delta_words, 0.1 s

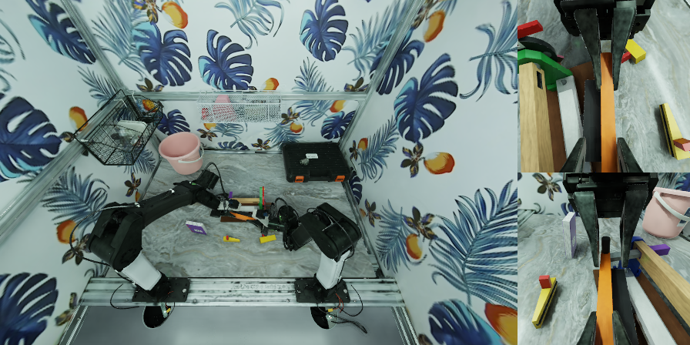R -37 727 318, -94 20 26, 24 -13 96, 14. L -109 704 340, 68 73 -7, -25 14 -96, 30. Camera 808, 0 78 63, 100 0 0

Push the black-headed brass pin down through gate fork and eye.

R right 1 away 1 cw 1 close 14 L right 1 down 12 near 4 tipnear 2 tipleft 1 close 5
